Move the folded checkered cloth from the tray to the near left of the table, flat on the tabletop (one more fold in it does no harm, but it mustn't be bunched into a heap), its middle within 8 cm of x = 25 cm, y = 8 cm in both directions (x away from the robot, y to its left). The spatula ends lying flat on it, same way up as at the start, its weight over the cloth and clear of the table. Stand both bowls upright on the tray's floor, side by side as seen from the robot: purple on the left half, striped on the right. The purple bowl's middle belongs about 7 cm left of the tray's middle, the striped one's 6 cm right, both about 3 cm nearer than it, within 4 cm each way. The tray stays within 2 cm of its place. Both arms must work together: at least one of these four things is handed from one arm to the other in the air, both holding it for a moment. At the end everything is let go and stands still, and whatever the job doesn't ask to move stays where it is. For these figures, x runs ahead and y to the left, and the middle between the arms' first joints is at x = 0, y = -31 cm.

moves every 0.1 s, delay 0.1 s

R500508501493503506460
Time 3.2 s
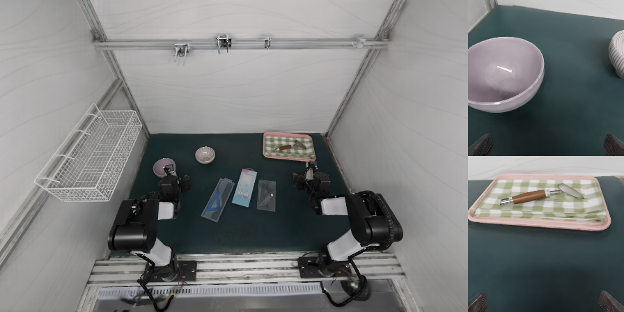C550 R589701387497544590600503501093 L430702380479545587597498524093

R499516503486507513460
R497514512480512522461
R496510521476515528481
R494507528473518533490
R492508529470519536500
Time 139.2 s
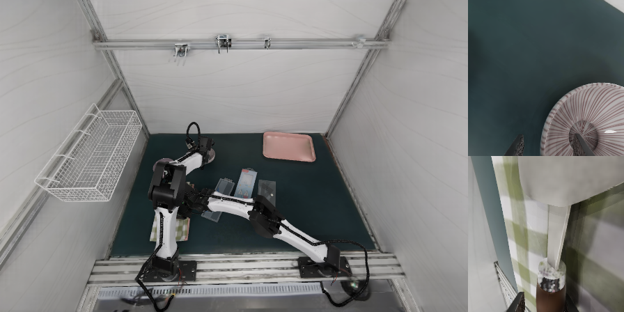C550 R428713334425565488565576504030 L450707414465574558579490560040

R514469498502501511500 L498506499
R521464497502501514500 L499506499
R532461499502505516500 L498506498
R535457503503508517500 L498506498
R549459503504512517500 L498506498
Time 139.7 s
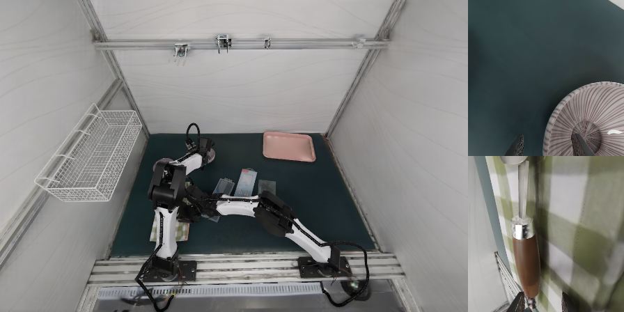C550 R440712329421560488561580501030 L450707414466574558579489560040

R560460507505515516500 L499507498
R575472510505515507500 L499506498
R582483514506513499500 L498506497
R582483524508508489500 L499506498
R583483531509504481500 L499506498
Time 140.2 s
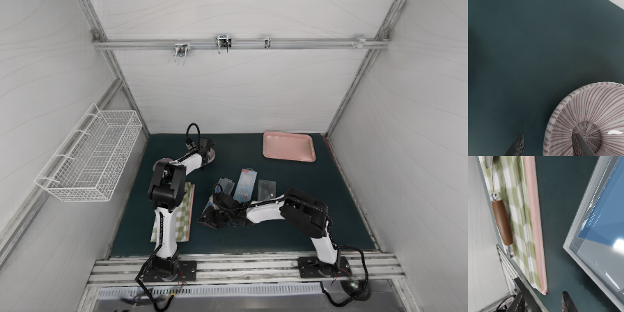C550 R471709329420560501560580494030 L450707414466574558579489560040

R580480538511501477500 L499506498
R585485536510499472500 L499506497
R586490534509498469500 L499506498
R585487534509497469500 L498506497
R581481537510497471500 L499506498
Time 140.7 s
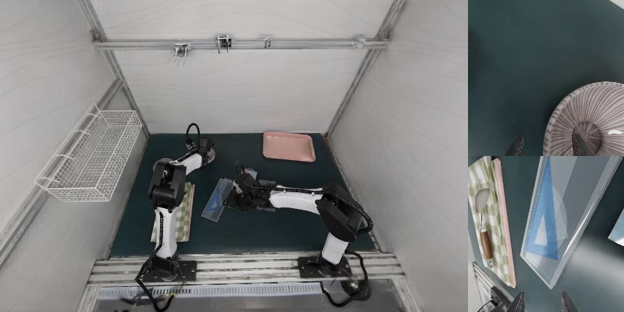C550 R498700347438578513578562501030 L450707414466574558579489560040

R581477538510497471500 L498505498
R577476541510498472500 L498505498
R575475544510499473500 L499505498
R570475549509500474500 L499505498
R566477552509501475500 L499505498
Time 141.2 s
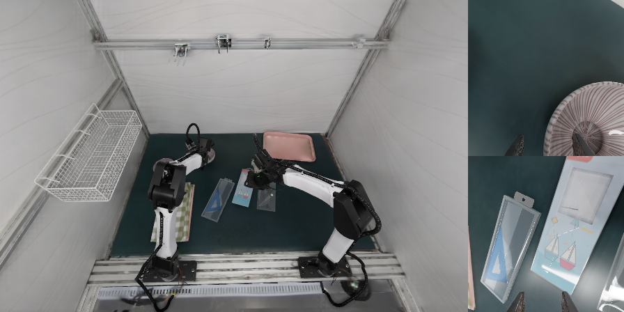C550 R523689369461588528592539507030 L450707414466574558579489560040

R559481557508502476500 L499505498
R556485557507503477500 L499505498
R549483556506504480500 L499505498
R545480553506504483500 L499505498
R535483541505504487500 L499504498
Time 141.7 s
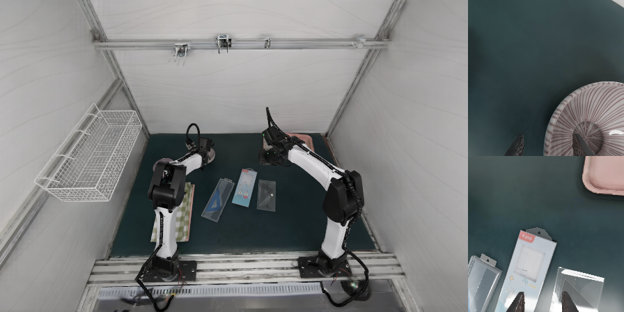C550 R538679397481588544598519505030 L450708414466574558579490560040

R528488529504504491500 L499503498
R520496512500502493500 L499501499
R514500503498501495500
R512501499498501496500
R511502498498501496500
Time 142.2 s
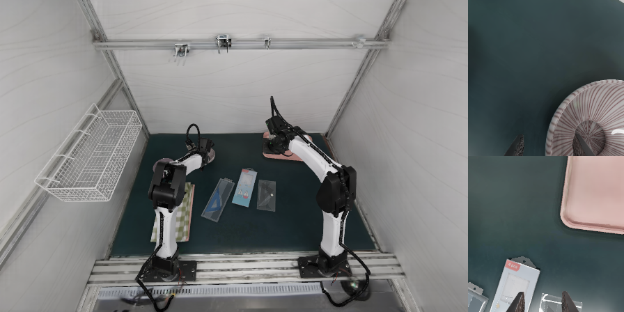C550 R542676405486586548599514503030 L450708414466574558579490560040

R511501498498501496500
R510501498498501497500
R510501498498501497500
R510501499498501497500
R510501499498501497500
R510501499498501497500
R510501499498501497500
R510501499498501497500
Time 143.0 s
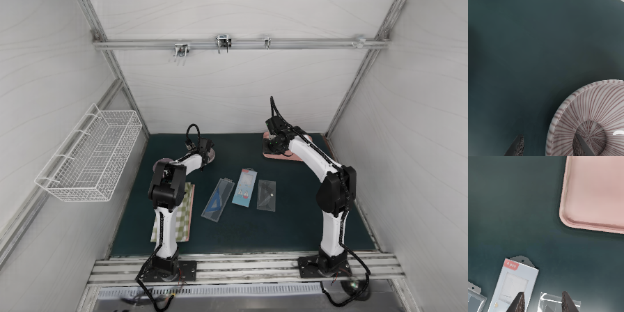C550 R543676404487587548599513504030 L450708414466574557579490560040

R509501499
R507500499
R507500499
R506500500
R507501500
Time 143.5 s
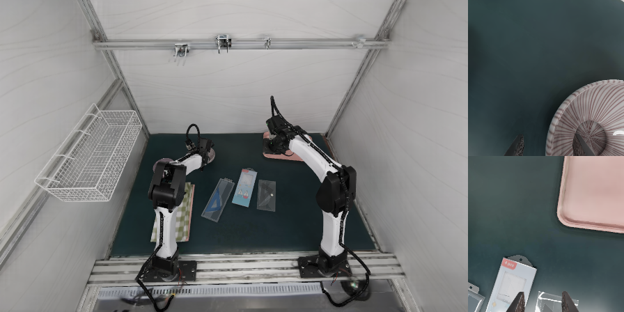C550 R543676404488587547599512503030 L450708414466574557579490560040

R506501500
R506501499
R507500499
R507501499
R506501499
R506501499
R506501499499501498511 L500498499499500500494
R506501499499501499511 L500495499499500500494
R506501499499501499506 L500495500499500500488
R506501499 L500494502500500500488
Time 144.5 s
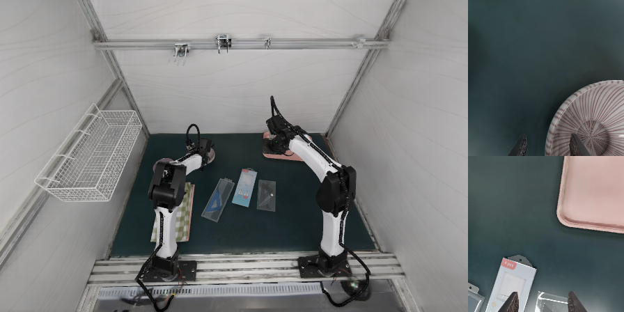C550 R544676404488587547599512503041 L450709413466575556579491560031

R506501499 L501492503501500500488
R506501499 L501492504502500499488
R506501499 L501491505502500499488
R504501499 L502491505502500499490
R502500498 L502485501501500500493
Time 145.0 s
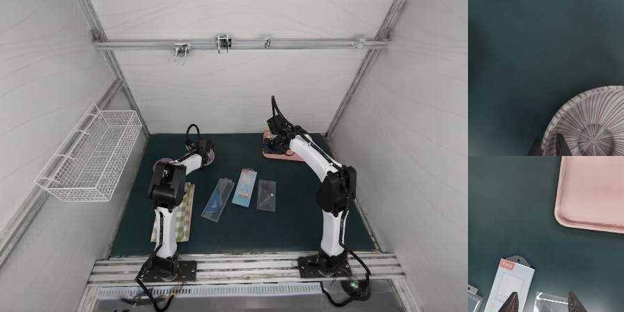C550 R545676405489587547599512502041 L449709413465576555579492561009

L503479498499500500494
L506465496498501501495
L509454494497502501495
L521443497499507501495
L531432504504512499495
